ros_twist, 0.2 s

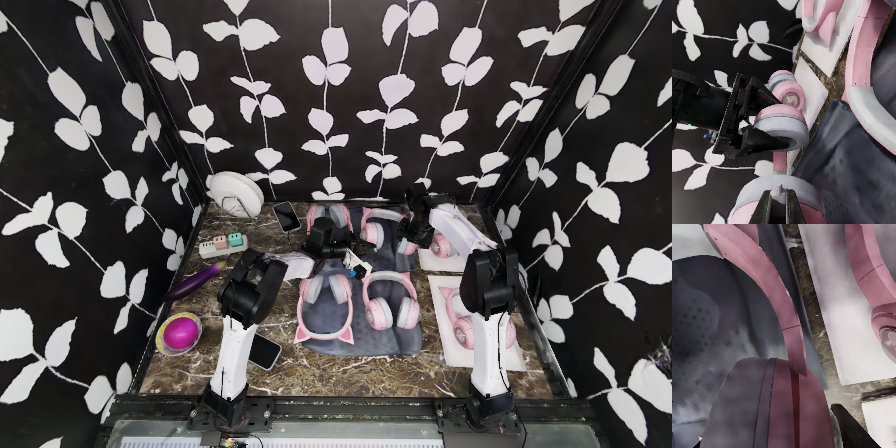R 477 -197 102, 25 0 -97, -32 -94 -8, 57. L 427 -62 135, 22 -95 -22, -24 17 -96, 10. Camera -109 58 897, 64 -1 -77, 0 -100 2

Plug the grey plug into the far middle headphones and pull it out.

right_twist: {linear: {x: 0.000, y: 0.001, z: 0.001}, angular: {x: 0.00, y: 0.00, z: 0.00}}
right_gripper: {position: 0.017}
left_twist: {linear: {x: 0.000, y: 0.000, z: 0.000}, angular: {x: 0.00, y: 0.00, z: 0.00}}
left_gripper: {position: 0.000}
